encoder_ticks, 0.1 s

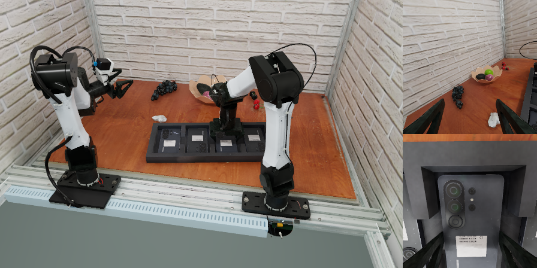R joints 35 100 58 -35 6 24, 292 -124 25, 24 3 -97, 17 -99 1, 78. L joints 20 87 24 74 58 5, 360 286 228, 78 -61 10, -58 -78 -24, 76. Camera -601 -174 701, 80 13 -59, 16 -99 0
2441,3184,2706,1650,2120,2320,78,2280,3039,2321,2885,2710,2109,76

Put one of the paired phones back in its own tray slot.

2441,3184,2706,1650,2121,2321,42,2280,3039,2321,2885,2710,2109,77
